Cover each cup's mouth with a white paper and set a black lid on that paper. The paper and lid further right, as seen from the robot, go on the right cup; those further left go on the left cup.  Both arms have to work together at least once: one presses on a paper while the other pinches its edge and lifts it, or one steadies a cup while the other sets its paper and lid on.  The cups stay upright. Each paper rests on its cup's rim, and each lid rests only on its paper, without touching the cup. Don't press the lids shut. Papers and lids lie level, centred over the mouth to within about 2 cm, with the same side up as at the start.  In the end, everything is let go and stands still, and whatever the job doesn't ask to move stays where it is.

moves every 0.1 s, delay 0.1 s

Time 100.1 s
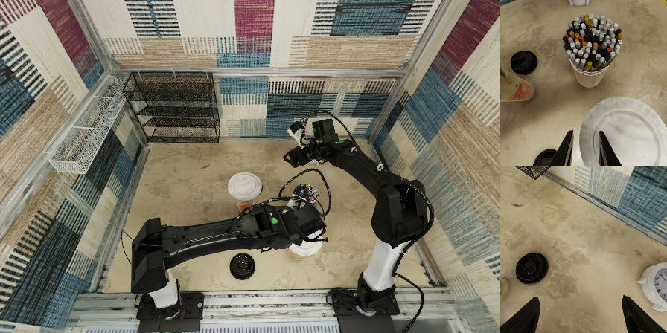C552 R539675406452569553575502566082 L532668332528578556589500455027

R469509497502478501500 L460487483499504501540
R471510496502479501500 L458504481498505503540
R472515494500479501500 L455517480497506504536
R478515493499484500500 L469512485497505502515
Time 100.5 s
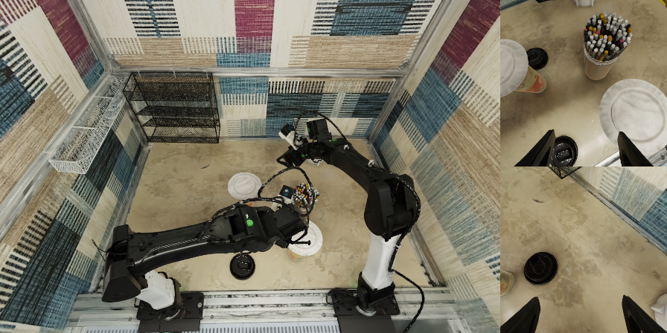C552 R532677407442567545561500579082 L520665328529578555588500453070

R477516492498483500500 L474513486498506500508
R476515491498482500500 L477518485498506499500
R473517491498480500500 L472528482498507500500
R479516490498484500500 L481518487499505499500
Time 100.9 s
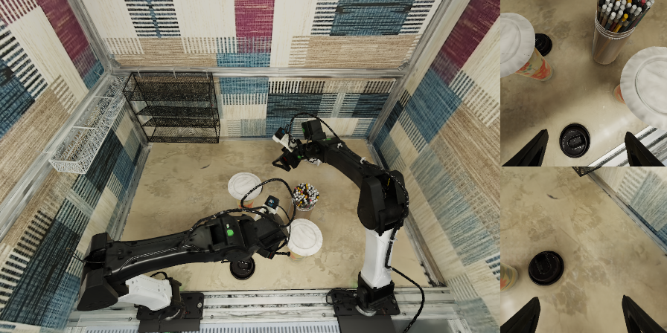C552 R527681407436567537550499587082 L510672323529581552586502449081

R479517487497484500500 L487518488499506497500
R478516486497483500500 L490522488499506496500
R475516488497481500500 L486532484498507498500
R479515488497484500500 L491523487499506498500
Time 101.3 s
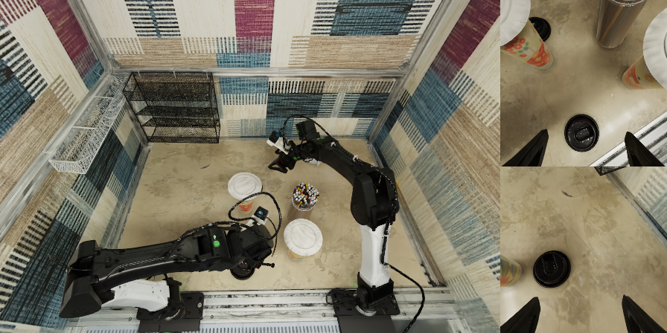C552 R521684406432568528537499593082 L502680320530582549584503445081

R479517484496484500500 L492521488499506497500
R479518482496483500500 L490523488499506496500
R476518483496481500500 L484530484498507497500
R480516484496484500500 L489521487498506498500
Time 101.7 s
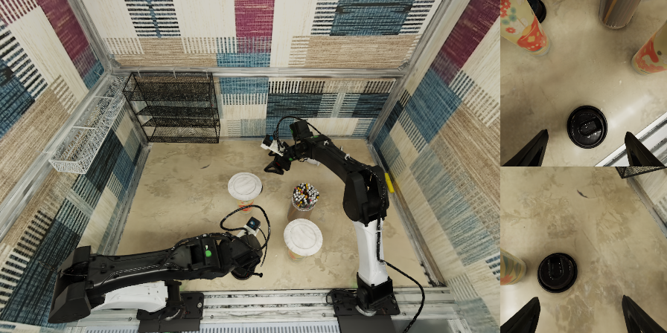C552 R516687405429568519524498597082 L497690316530583547582503442081

R480518481495483499500 L496523491499506497500
R480520479495483499500 L501528494499505496500
R478520480495482499500 L499536493499505497500
R481520479494484499500 L501528494500504497500
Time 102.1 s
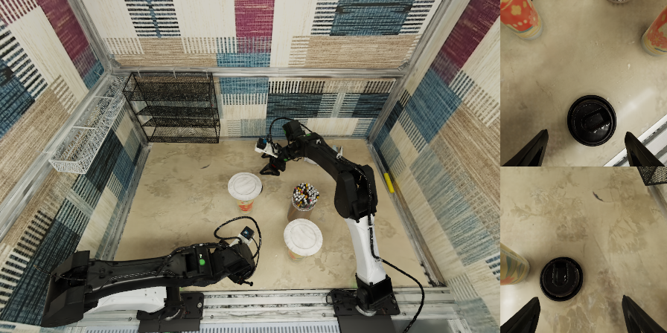C552 R510691404428568510510497599082 L492700313531584544579503439081

R485524480494487499500 L506511498500503495500
R488526481494489500500 L509501500501502495500
R490526483494491500500 L508498499500502496500
R490525485494492500500 L504500499
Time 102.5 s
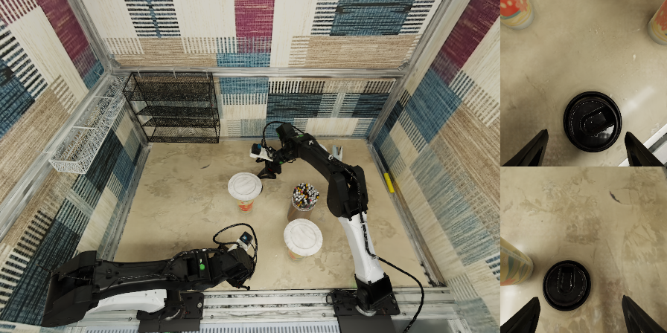C552 R506696402428569502500497600082 L492705313533584544578501438081

R490521486495493500500 L502501498
R490516487495494501500 L502501498
R490514488495494501500 L501501498
R491514489495494501500 L500501498
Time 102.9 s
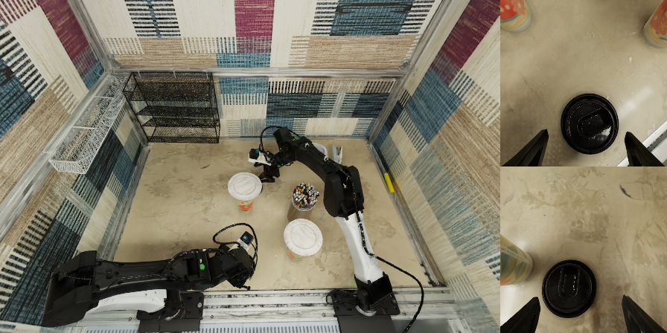C552 R505700400428570498496498600082 L493705313535583543578500437081

R491516488495495501500
R493516486494495500500
R493514486494496500500
R494513487494496500500
